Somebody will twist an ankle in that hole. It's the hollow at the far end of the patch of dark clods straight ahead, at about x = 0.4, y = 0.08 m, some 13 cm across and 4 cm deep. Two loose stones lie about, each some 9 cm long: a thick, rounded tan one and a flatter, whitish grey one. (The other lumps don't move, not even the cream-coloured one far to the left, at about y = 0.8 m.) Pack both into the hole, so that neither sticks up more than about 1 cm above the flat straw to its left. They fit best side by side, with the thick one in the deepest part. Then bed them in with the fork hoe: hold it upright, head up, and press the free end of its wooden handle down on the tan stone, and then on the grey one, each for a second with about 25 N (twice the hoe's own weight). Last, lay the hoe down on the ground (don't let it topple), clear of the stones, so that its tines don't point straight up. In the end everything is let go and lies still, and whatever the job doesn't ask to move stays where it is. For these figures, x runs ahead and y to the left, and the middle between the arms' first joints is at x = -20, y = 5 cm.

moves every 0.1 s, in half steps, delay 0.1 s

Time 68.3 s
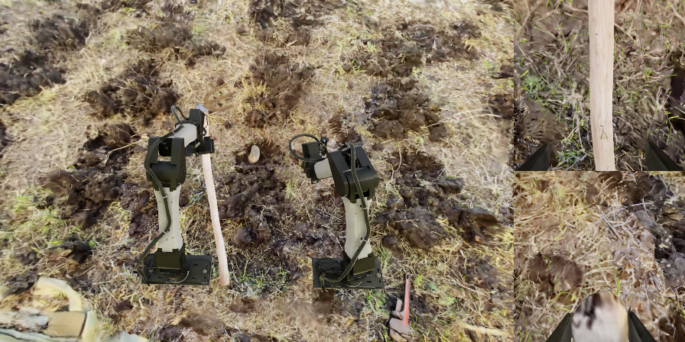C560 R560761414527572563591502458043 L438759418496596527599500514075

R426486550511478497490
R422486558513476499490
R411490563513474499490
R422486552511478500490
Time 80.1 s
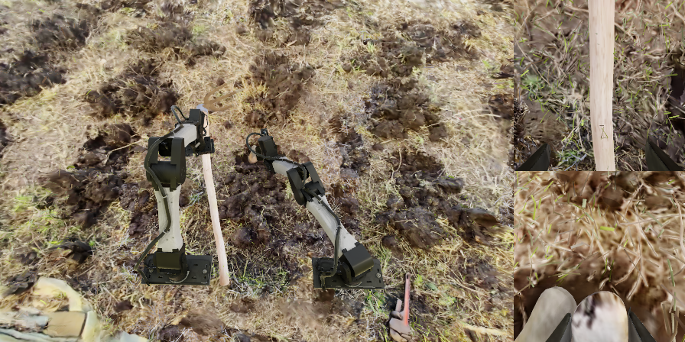C560 R504791451487562577599502515043 L438759418496596526599500514075

R508492506
R508492506
R508492506
R508492506
R508492506
R507492504
R504494504
R500496503
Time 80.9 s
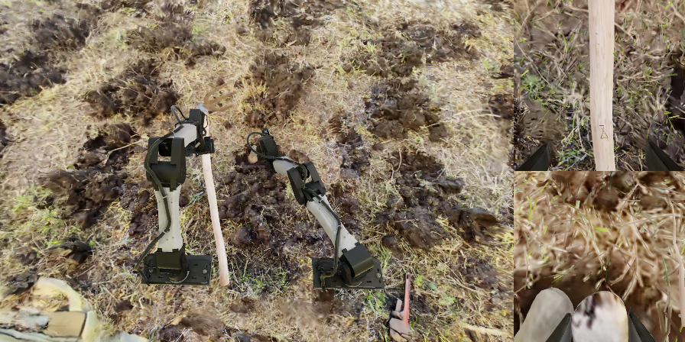C560 R505790451488562577599502513043 L438759418496596526599500514075

hold
R496496501
R496496501
R496496501
R496496501
R496496501
R496496501
R496496501
R497496500
R497502500
R499508496499498501490
R499514493
R499514493
R499520490497498500490
R500524489
R501530487496498499490
R501530487
R502534484
R503540483493498499490
R506546480492498497490
R503546480493498499490
R504550479492498497490
R507556476492498497490
R507562473492498497490
R507562473490498496490
R510568470490498496490
R510572468489498494490
R512578466487498496490
R512578466487498496490
R512584463487498496490
R514588460486498494490
R514594458486498494490
R514594458486498494490
R514594458486498494490
R514594458486498494490
R514594458486498494490
R500500500500500500490
R500500500
R500504497
R500504497
R497496497500502500490
R493486496500504500490
R487488493499508499490
R483488494499514499490
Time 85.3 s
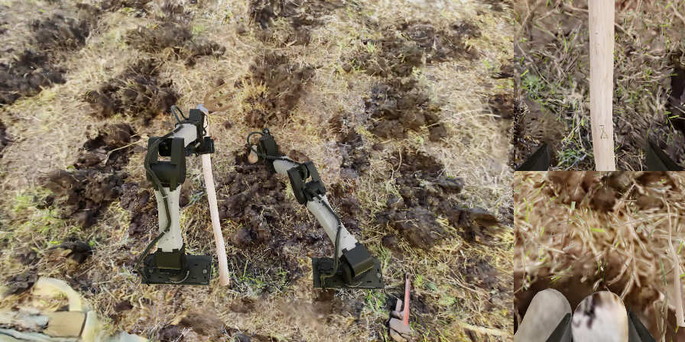C560 R505790451489562577599503512043 L438759418496596526599500514075

R487486496500512497490
R486490500504508499490
R487498501
R487504501
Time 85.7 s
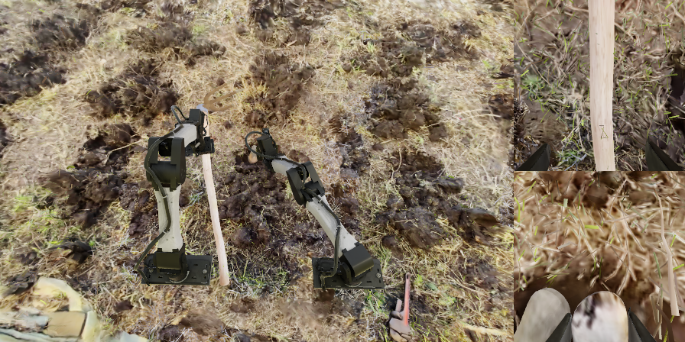C560 R506790451494564577600502506043 L438759418496596526599500514075

R487510501
R487516499
R489518494
R487516493
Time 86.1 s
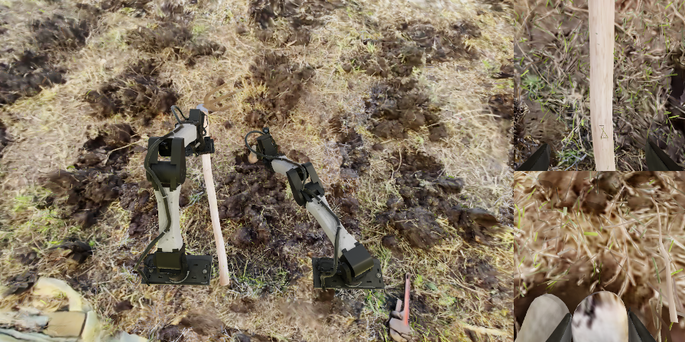C560 R506790452494563578600502505043 L438759418496596526599500514075

R489510494
R487508496
R487508496
R487508496
R487508496
R487508496
R489508494
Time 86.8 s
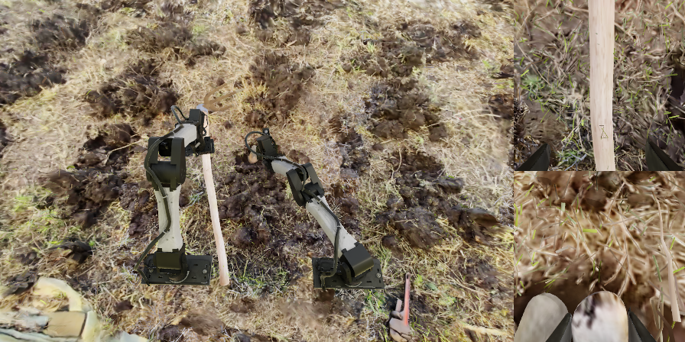C560 R506790452495562578600502505043 L438759418496596526599500514075

R490508493
R493506496
R496506496
R497506497
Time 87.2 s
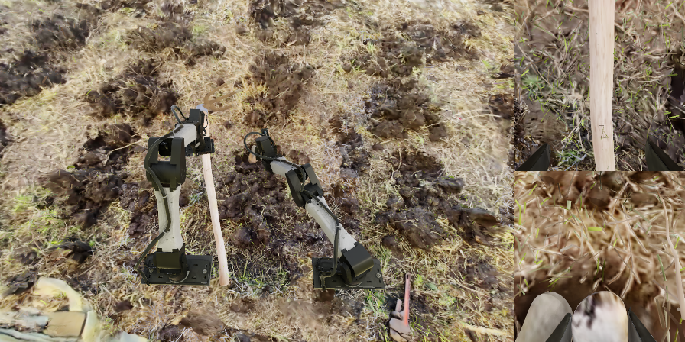C560 R505791452495562578600502505043 L438759418496596526599500514075

R497506497
R497504497
R497504497
R497504497
R497504497
R497504497
R497504497
R497504497
R497504497
R497504497
R497504497
R497504497
R499504496499498501514
R500504497497498500511
R500504497497498500510
R497504497
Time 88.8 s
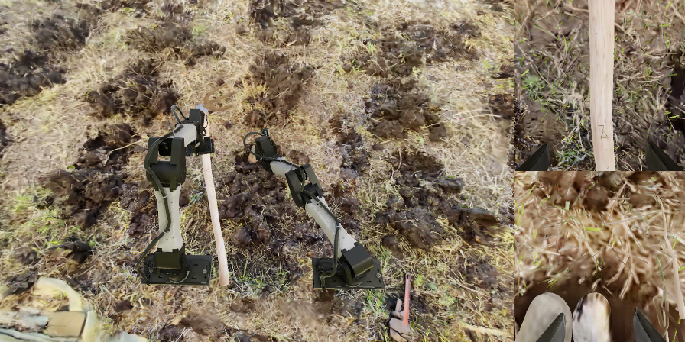C560 R505791452496562579600501504053 L438759418496596526599500514075

R496504496
R496506496
R497506497
R496504496
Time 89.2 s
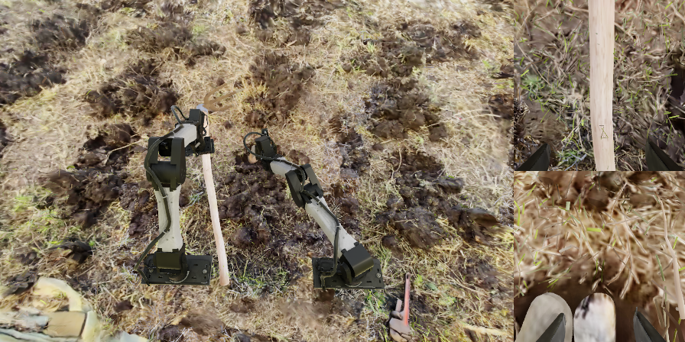C560 R505791452496562579600501505053 L438759418496596526599500514075

R496506496
R497508494
R499506496
R499508496
R499508496
R499506496
R499506496
R499508496
R499508496
R499506496
R499508496
R499508496
R499508496
R499506496
R499506496
R499506496
R499506496
R499506496
R500506497
R500506497
R500506497
R500506497
R500506497
R501500493 L500512503
R503492486 L501524504
R507476473 L500550508
R509458466 L500576508
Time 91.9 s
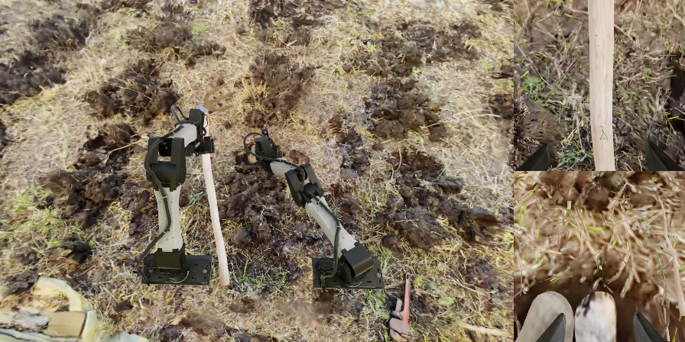C560 R505791450495562578600501505053 L438759419496596528599500514075

R509430463501494501500 L499602501493498499500
R507398468510490504500 L499618493489498500500
R504402484513492504500 L499592493492498500500
R504392490516488504539 L499574499494498500500
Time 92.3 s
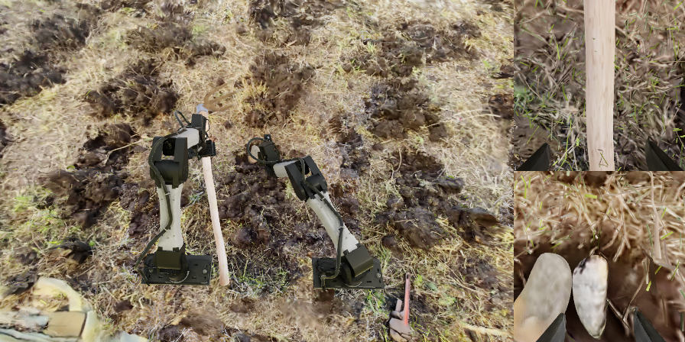C560 R508789441492565576600502508053 L438770420496596528599500514075

R509388483518482504539 L499566507
R516388476517480503518 L499572507
R520388472518474504500 L499574507
R530386470523472506500 L497570508
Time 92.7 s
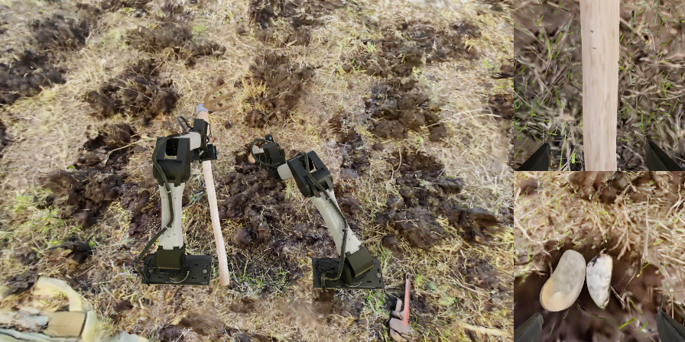C560 R507778434483560578598505518091 L438777420496596527599500514075

R535402476520476503500 L497558514
R543414472520472503500 L497550511
R544418462523468506500 L496546510
R537430469518472504500 L497540508
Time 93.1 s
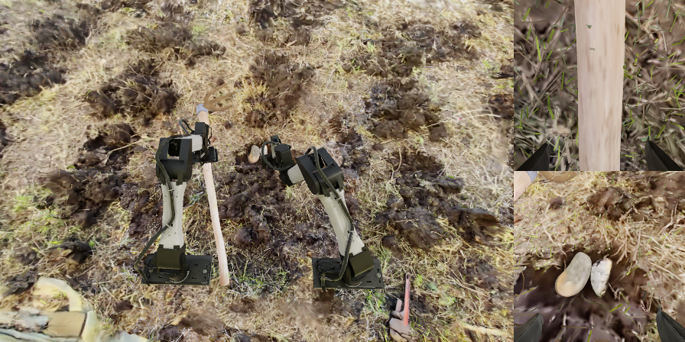C560 R512767427470553580595507531091 L438783422496596527599500514075

R538430465520470503500 L497534506
R536424462523468506500 L497530503
R533426465521470504500 L499528504
R531430472520474503500 L497528503
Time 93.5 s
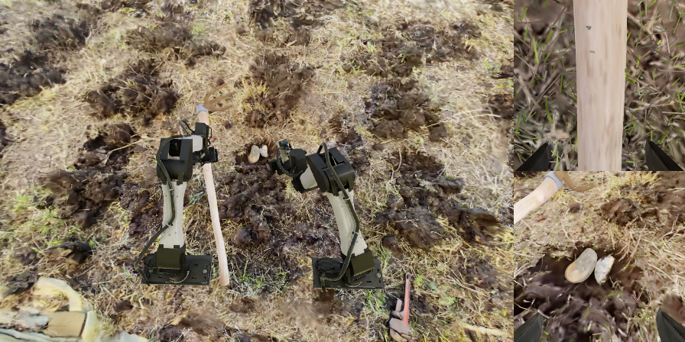C560 R519761418456546577589509546091 L438784422496596527599500514075

R526434475520476503500 L497528503
R521438476520478503500 L497528503
R521442482518482502500 L497528503
R520446486517484503500 L497528503
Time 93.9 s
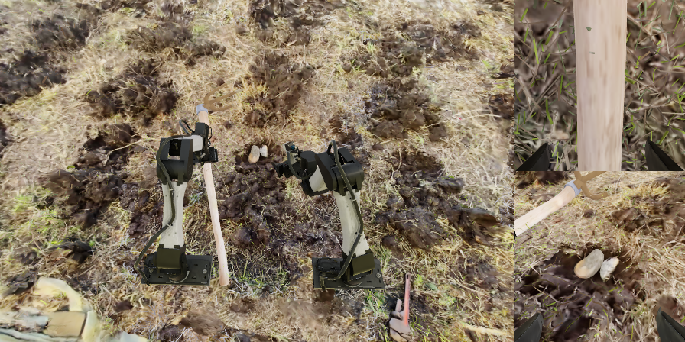C560 R522758413447542574584509554091 L438784422496596527599500514075

R517448492516488502500 L497528503
R517450494516490502500 L497528503
R517450494516492502500 L497524497
R518450496516492502500 L499516499
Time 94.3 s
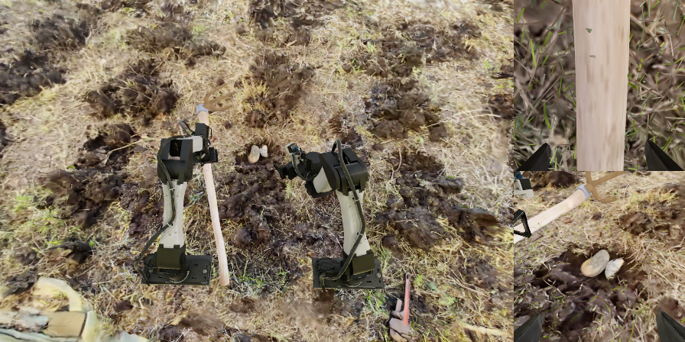C560 R523755410441539571579509560091 L437787422496596526599500514075

R521452496516494502500 L500504503
R518452499514494500500 L501500504
R516456502514496500500 L501500504
R513458504513498499500
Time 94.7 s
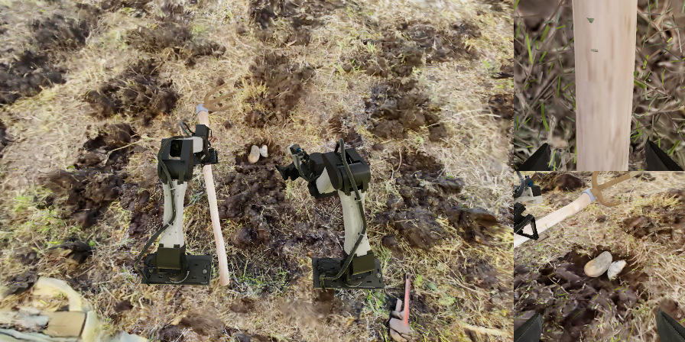C560 R524754409439537570577509563091 L437787422496596526599500515075

R513462504513500499500
R514464506511502497500
R516464507511502497500
R516462507511502500500
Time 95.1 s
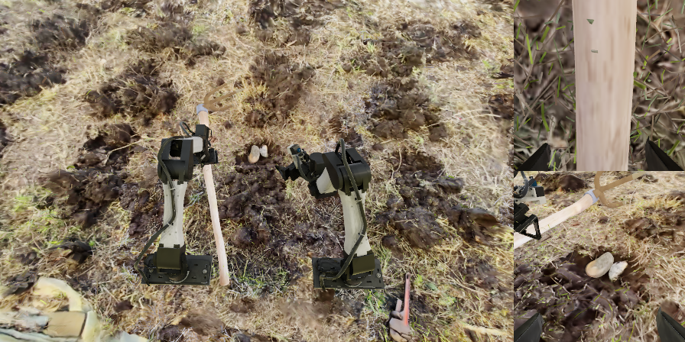C560 R524754408438537569576508564091 L437787422496596526599500515075

R516462507511502500500
R516464507510502499500
R516464507510504499500
R516462507510504499500
